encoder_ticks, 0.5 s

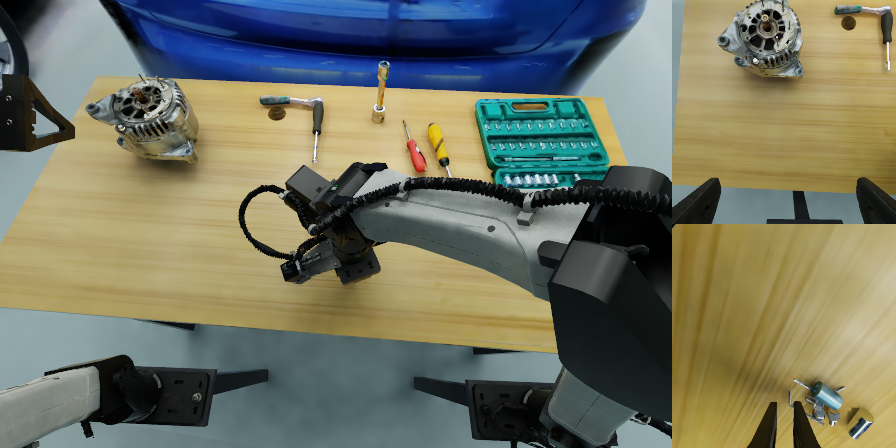R joints 53 118 81 -54 0 -59, 224 -13 24, -1 -2 -100, 93 38 -1, 13. L joints 13 78 98 -83 6 12, 279 357 316, 46 0 -89, -1 -100 -1, 94. Camera 57 -3 575, 41 3 -91, 4 -100 -2
2652,3389,2973,1430,2053,1375,13,2196,2934,3164,1100,2115,2187,94

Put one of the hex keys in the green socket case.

2652,3401,2956,1460,2052,1375,11,2196,2934,3164,1100,2115,2187,94
